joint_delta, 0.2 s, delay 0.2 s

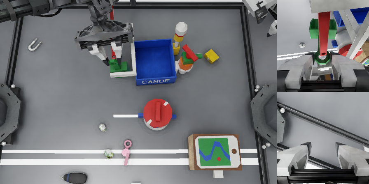R joints -70 -12 30 0 80 -90, 235 -379 163, -13 -2 -99, 92 36 -13, 45. L joints 33 18 1 -31 80 -50, 135 63 151, -48 -18 -86, 6 -98 17, 27. Camera -158 -16 821, 29 1 -96, 0 -100 -1

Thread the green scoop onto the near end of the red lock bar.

R500500500500500500501 L510508488503508506473
